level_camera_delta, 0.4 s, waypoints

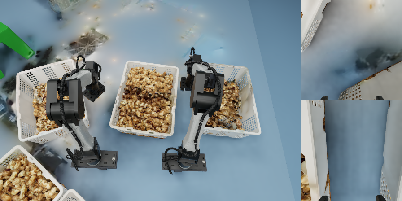R 232 860 554, 1 99 13, 99 1 -11, 48. L -281 853 501, -12 98 16, 61 -5 79, 47. Camera 1075, 2 87 49, 100 -2 0

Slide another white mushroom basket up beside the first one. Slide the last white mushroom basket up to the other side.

R551500453505499488501 L383510640504549523501
